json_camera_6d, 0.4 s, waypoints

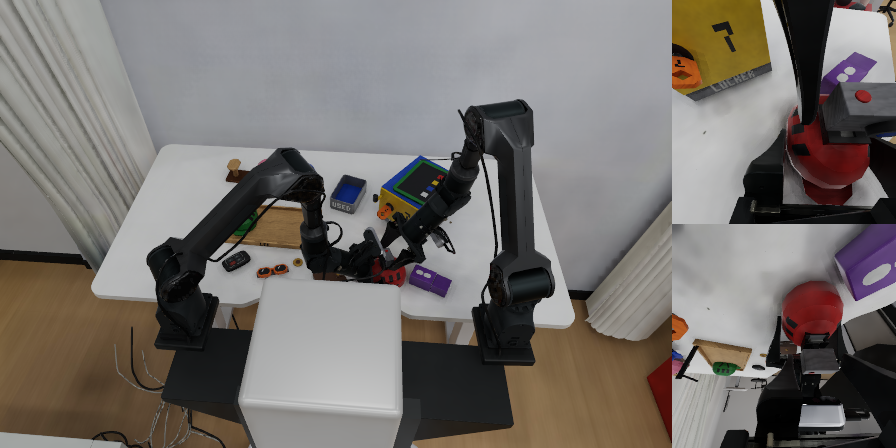R 130 76 1131, -58 65 49, 29 73 -62, 64. L 119 125 1185, 73 26 63, 29 72 -63, 87. Camera 983, 0 -67 -74
{"right": {"position": [0.130, 0.076, 1.131], "rotation": [0.758, 0.223, 0.613, 0.290, 0.727, -0.622], "gripper": 0.064}, "left": {"position": [0.119, 0.125, 1.185], "rotation": [0.616, -0.647, -0.449, 0.295, 0.718, -0.631], "gripper": 0.087}}

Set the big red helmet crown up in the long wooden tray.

{"right": {"position": [0.158, 0.045, 1.110], "rotation": [0.777, 0.210, 0.593, 0.225, 0.788, -0.574], "gripper": 0.064}, "left": {"position": [0.113, 0.115, 1.179], "rotation": [0.601, -0.671, -0.434, 0.324, 0.701, -0.636], "gripper": 0.046}}
